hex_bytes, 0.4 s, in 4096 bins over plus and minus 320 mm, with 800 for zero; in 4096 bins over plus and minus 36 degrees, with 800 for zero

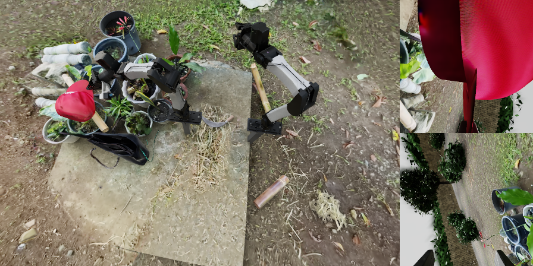R 185 726 744, -42 27 87, -3 95 -31, 55. L -560 841 483, -86 29 -42, -24 -96 -16, 3. Camera 1578, 1 96 28, 100 -1 0

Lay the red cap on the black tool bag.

8008008008008008006AD97C82C8F27CEA3676DFFF
